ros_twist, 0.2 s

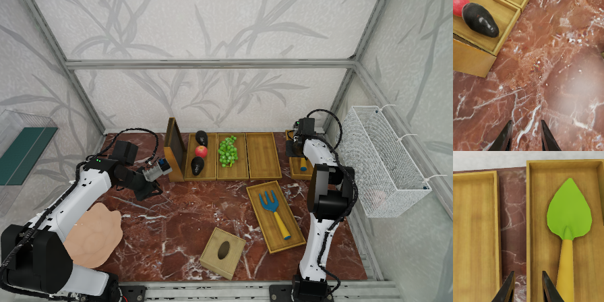R 542 -360 91, 56 -3 -83, -6 -100 0, 29. L 311 178 162, 25 -44 -86, -86 -50 0, 29. Camera -122 -61 886, 64 0 -77, -1 -100 0

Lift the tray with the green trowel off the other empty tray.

right_twist: {linear: {x: 0.000, y: 0.000, z: 0.003}, angular: {x: 0.00, y: 0.00, z: 0.00}}
right_gripper: {position: 0.028}
left_twist: {linear: {x: 0.000, y: 0.000, z: 0.000}, angular: {x: 0.00, y: 0.00, z: 0.00}}
left_gripper: {position: 0.028}
